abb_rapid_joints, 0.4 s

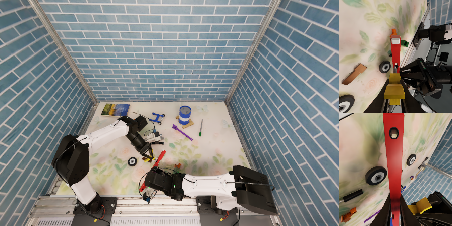R joints 78 83 40 -8 26 -85, 144 20 79, 54 46 -71, 24 72 65, 16. L joints -32 106 79 -69 45 17, 205 33 123, -44 -55 -71, -56 -45 70, 20. Camera -53 -58 801, 64 -1 -77, -1 -100 1
T_ROB_R: MoveAbsJ [78.4,83.1,39.7,-8.2,26.3,-84.8], vmax, fine, tool0;
T_ROB_R: g_MoveTo 15.9;
T_ROB_L: MoveAbsJ [-32.3,106.3,79.4,-69.4,44.7,17.5], vmax, fine, tool0;
T_ROB_L: g_MoveTo 20.0;

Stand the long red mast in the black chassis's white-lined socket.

T_ROB_R: g_MoveTo 0.0;
T_ROB_L: MoveAbsJ [-32.7,106.6,79.1,-68.9,45.5,17.1], vmax, fine, tool0;
T_ROB_L: g_MoveTo 0.0;
